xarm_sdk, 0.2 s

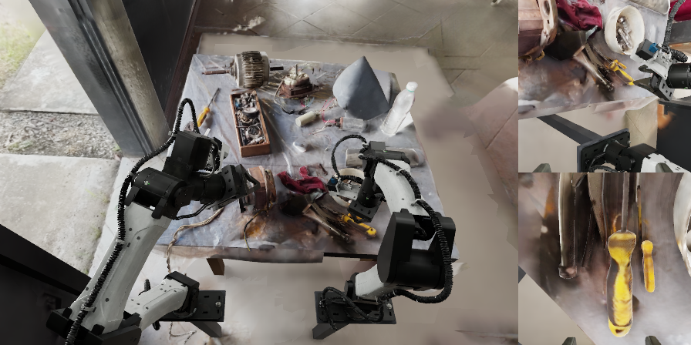R 234 -261 77, -5 -3 -100, 83 -56 -3, 41. L 195 60 283, 34 -64 -68, 1 -73 69, 61. Camera -154 20 884, 55 1 -83, 1 -100 -1
right.set_servo_cartesian([233.6, -261.3, 77.5, -178.3, 2.9, 56.2])
right.set_gripper_position(367)
left.set_servo_cartesian([195.0, 60.4, 282.5, 134.9, -13.9, 14.4])
left.set_gripper_position(555)

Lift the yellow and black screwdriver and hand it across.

right.set_servo_cartesian([242.8, -258.1, 46.9, -179.6, 0.7, 57.1])
right.set_gripper_position(359)
left.set_servo_cartesian([195.0, 60.4, 282.6, 134.8, -13.9, 14.5])
left.set_gripper_position(561)
